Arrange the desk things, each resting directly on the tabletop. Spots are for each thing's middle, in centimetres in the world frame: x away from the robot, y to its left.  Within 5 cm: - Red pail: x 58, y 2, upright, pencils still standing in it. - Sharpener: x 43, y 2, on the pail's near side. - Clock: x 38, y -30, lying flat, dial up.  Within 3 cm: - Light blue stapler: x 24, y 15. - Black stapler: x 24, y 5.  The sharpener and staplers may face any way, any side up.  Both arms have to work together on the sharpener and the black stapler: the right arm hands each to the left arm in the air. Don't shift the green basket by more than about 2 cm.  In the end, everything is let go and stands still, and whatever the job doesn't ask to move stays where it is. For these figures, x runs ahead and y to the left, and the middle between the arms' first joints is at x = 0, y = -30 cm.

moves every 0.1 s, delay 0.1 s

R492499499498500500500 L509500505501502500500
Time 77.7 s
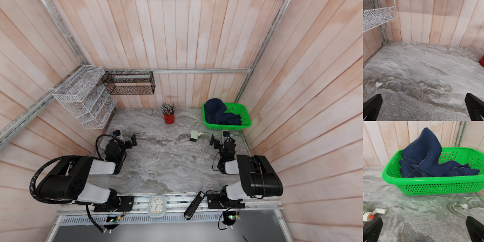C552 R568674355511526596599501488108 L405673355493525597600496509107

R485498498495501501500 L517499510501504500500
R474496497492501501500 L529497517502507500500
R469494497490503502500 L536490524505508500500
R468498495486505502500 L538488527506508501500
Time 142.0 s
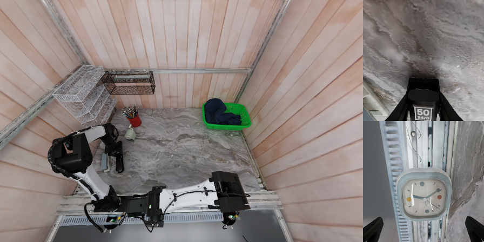C552 R469682256486599501500499600106 L390697330507598484593500537038

R495532501 L501496497499500499534
R493539502500497500500 L501494499
R491541502 L501486500
R491540502 L501478499
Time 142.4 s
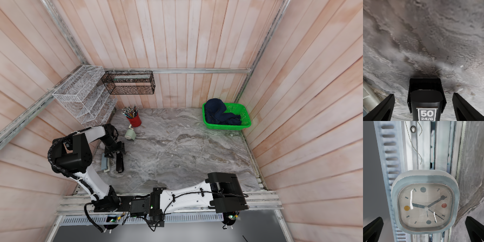C552 R469689256486599501499499600106 L390697329507598483593500537074

R490530502 L501464499502500501500
R491522502 L500450501505501502500
R494516503 L500450503507501502500
R497513503 L500446501511504504500
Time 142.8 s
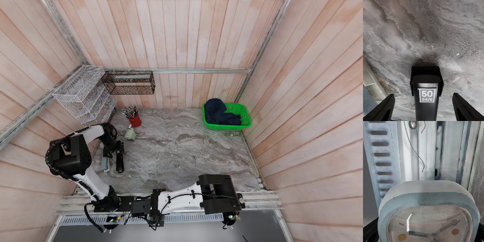C552 R467696256485599500498499600106 L390691328507598483593499537074

R500512503 L501450498513505504500
R501512503500499497500 L501454496512505505500
R502512504500500496500 L501460494512505505500
R502512504500500496500 L501469493509505504500
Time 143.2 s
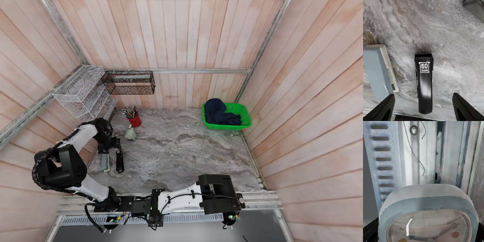C552 R466696255483599500498500600106 L390678330503600497594498533074

R502512503500499496500 L502475493507505504500
R502511503500499497500 L501477495507504504500
R502511503500499497500 L501479496506503504500
R502511503500499497500 L500480496506503503500
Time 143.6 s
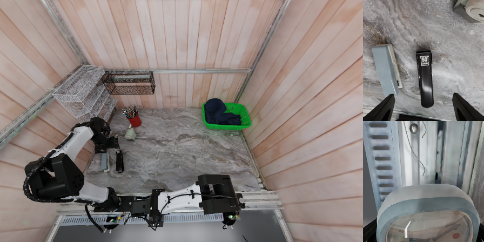C552 R466696255484599500497500600106 L390673328501600504596498529074

R502511503500500497500 L500481497506503503500
R502511503500500497500 L501481497506502503500
R502511503500500497500 L501481497506502503500
R502511503500500497500 L501483498505502503500
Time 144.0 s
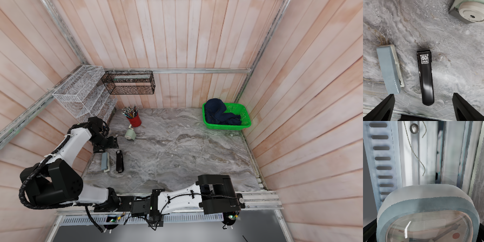C552 R466696255484599500497500600106 L390669328500600509596498527074

R502511503500500497500 L501486498504502502500
R502509502500500497500 L501489498503501502500
R501506502 L501490498502501502500
R500501502 L501490498
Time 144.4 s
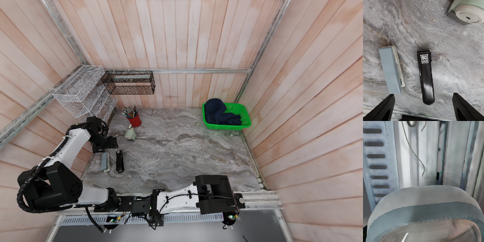C552 R466699256486599500498500600106 L390668328499599510597498526074

L501489499502500502500
L501489499503500502500
L501489499503500502500
L500489499503500502500
L500489499503500502500
L500489499503500502500
L501489499503500502500
L501489499503500502500
L501490499
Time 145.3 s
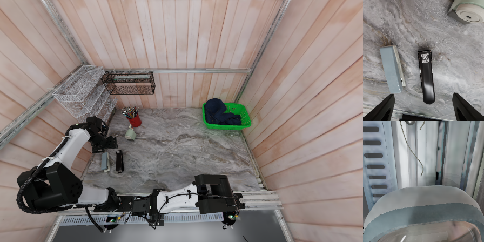C552 R466699256486599500497500600106 L390668327498599511597499526074

L500493500
L500493500
L500493500
L500493500
L500493500
L501493500
L500494500
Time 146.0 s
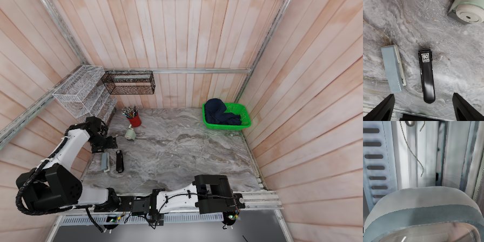C552 R466699256486599500497500600106 L390667327498599511597499526074

L500495501
L500496502
L500496502
L500496502
L500496502
L500496502
L500496502
L500496502
L500496502
L500496502
L500496502
L500497502
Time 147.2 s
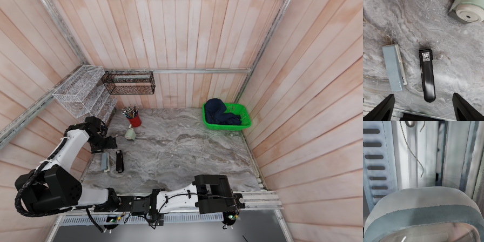C552 R466699256486599500497500600106 L390666327497599511597500526074

L500497502
L500498502
L500498502
L501498502
R500500500500499500460 L501499502
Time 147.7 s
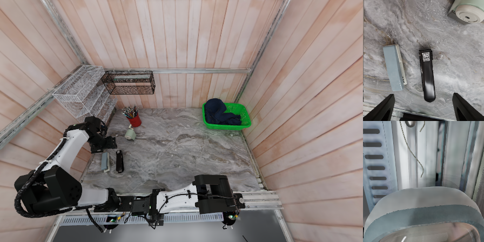C552 R466699256486599500497500600106 L390666327497599512597500526074

R500500500500499500460 L500499502
R500500500500499500460 L500499502
R500500500500499500460 L500499502
R500500500500499500460 L500499502
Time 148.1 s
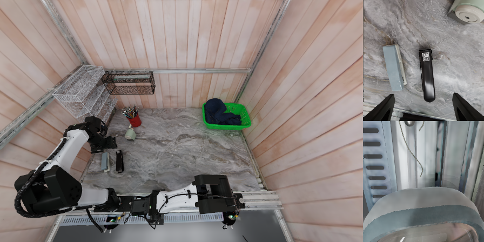C552 R466699256486599500497500600099 L390666327497599512597500526074

L500499502
R500493499 L500499502
R500486499 L500499502
R499473504 L500499502
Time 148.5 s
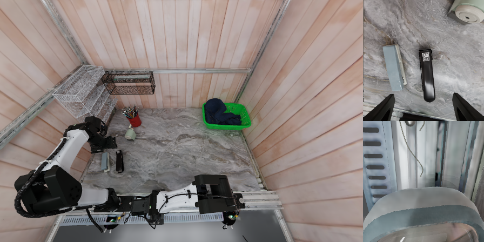C552 R466699256487599500497500600099 L390666327497599512596500526074

R500462510 L500499502
R503463523
R506468534
R508477535
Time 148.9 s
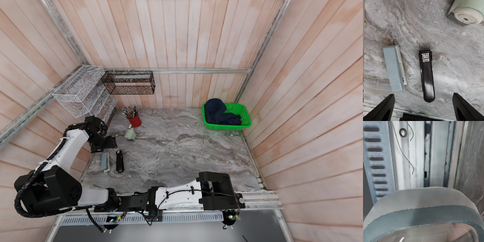C552 R466692261487599500498499600099 L390665327497599512596500526074

R508486536
R507489535500497501490
R506489537500497503490
R504489529500497503490
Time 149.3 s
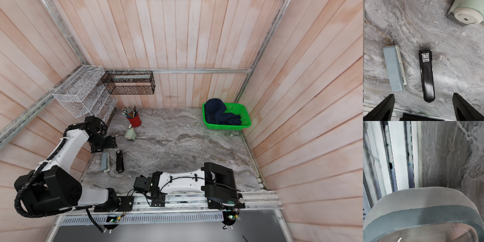C552 R469690275489599501500499600099 L390665327497599512596500526074

R503489530500496504490
R503490531499496503490
R503490536499496503490
R501490531499497503490
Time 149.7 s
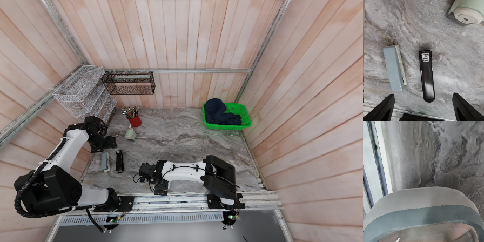C552 R471690286489599501499499600099 L390665327497599512596500526074

R502493531500497503490
R504498530499497501490
R505500535499497500490
R504501529498497500490
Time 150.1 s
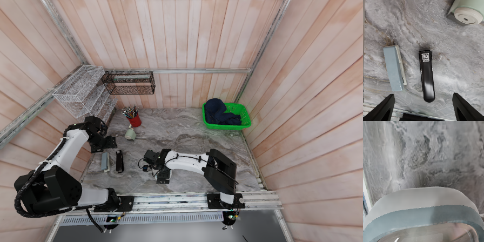C552 R472688299487599501500498600099 L390665327497599512596500526074

R504501530499497500490
R504500530498496500490
R504500535498497501490
R503500528498497501490
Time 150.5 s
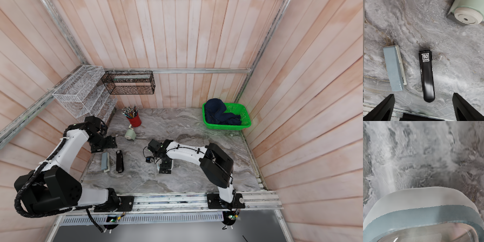C552 R474688311487599502500498600099 L390665327497599512596500526074

R506501529498497500490
R505501529498497500490
R504501534498497500490
R504501527498497500490
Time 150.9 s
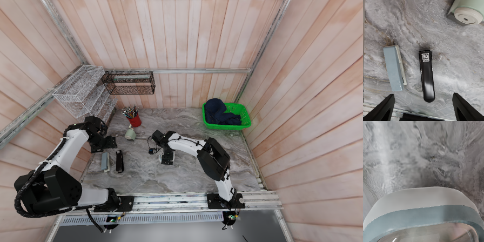C552 R476688324487599502500498600099 L390665327497599512596500526074

R506501529498498500490
R505501529497497500490
R505502534497497500490
R505502526497498500490
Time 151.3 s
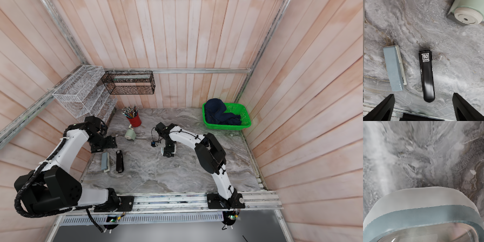C552 R477689336487599502500498600099 L390665327497599512596500526074

R507504525497498500490
R506505524497497500490
R504505527497497500490
R503505519497498500490
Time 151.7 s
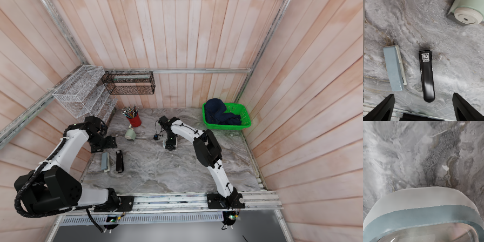C552 R480689347487599503500497600099 L390665327497599512596500526074

R504510510496498500490
R502514502496498500490
R500516500497498500490
R498515501497499501490
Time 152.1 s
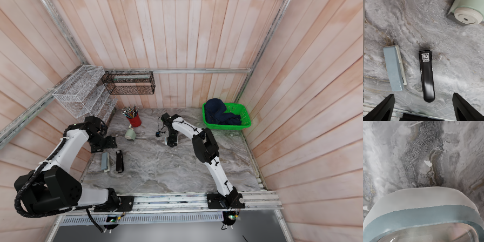C552 R482693354488599502499498600099 L390665327497599512596500526074

R497512503
R497508503
R496507502
R495507501
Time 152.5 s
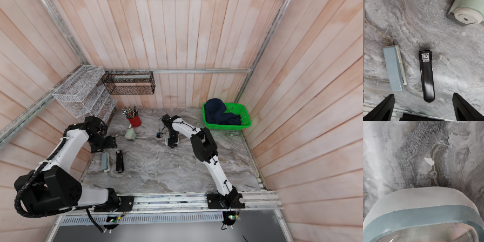C552 R482697354489599500499500600099 L390665327497599512596500526074

R495509499
R496512498
R497512496
R498512495
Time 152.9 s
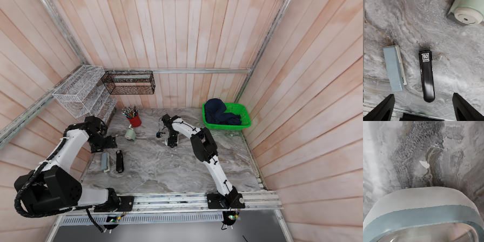C552 R482697356488599502499498600099 L390665327497599512596500526074

R498510495
R499508495
R499507494
R499507495
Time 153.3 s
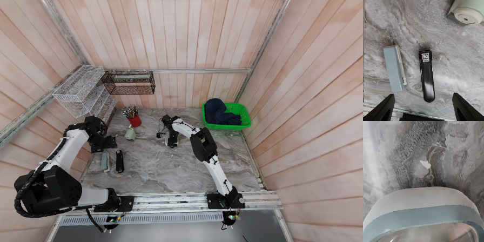C552 R482698356488599501499499600099 L390665327497599512596500526074

R499507495
R499507494
R499507494
R499507494
R499506494
R499506494
R499505495
R499505496
R499505496
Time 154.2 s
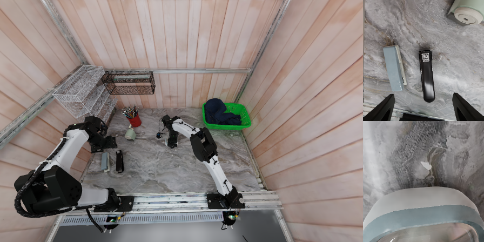C552 R481699355488599501499499600099 L390666327497599512596500526074

R499504497
R500504497
R500504497
R500504497
R499504497
R500504497
R500504497
R500504497
R500504497
R500502497499500500514
R500500497499500500509
R500500497499500500508
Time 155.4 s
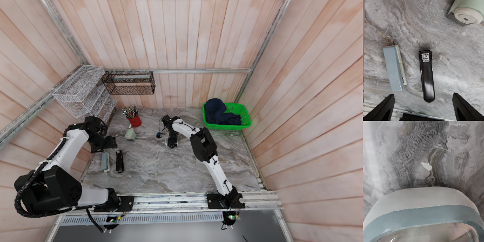C552 R481699355487599501499499600102 L390666327497599512596500526074

R500500497
R501495497
R502489497
R504474497
R506459497
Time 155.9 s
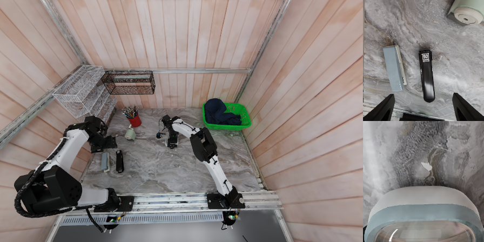C552 R481699355488599500499500600106 L390666327497599512596500526074

R509447497
R513441495500501503500
R521443489500504505500
R525447486501506507500
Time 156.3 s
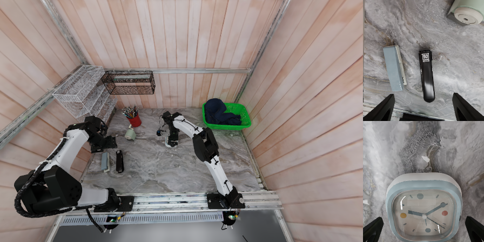C552 R484689355487599500499500600106 L390666327497599512596500526074

R532459480501510509500
R532471479501511510500
R522481485502510510500
R515485492504510511500
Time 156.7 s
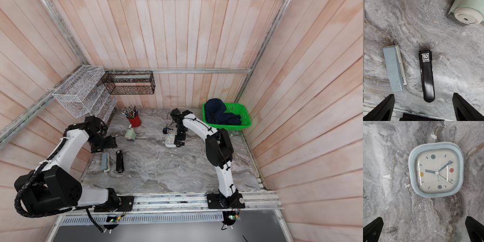C552 R496679348482598499508502600106 L390666327497599512596500526074

R509488495505509511500
R510489494504508510500
R508487496504508509500
R505487499504507509500
